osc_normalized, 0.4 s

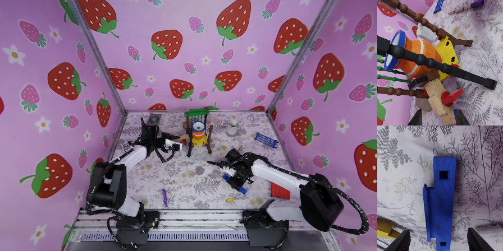R 167 -193 53, 2 0 -100, 74 -67 2, 61. L 361 120 164, 40 -80 -45, -66 9 -75, 36. Camera -124 55 882, 64 0 -77, 0 -100 -1

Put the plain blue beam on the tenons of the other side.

[-0.002, 0.005, -0.101, -0.005, 0.007, 0.001, -0.31, 0.000, 0.000, 0.000, 0.000, 0.000, 0.000, 0.24]
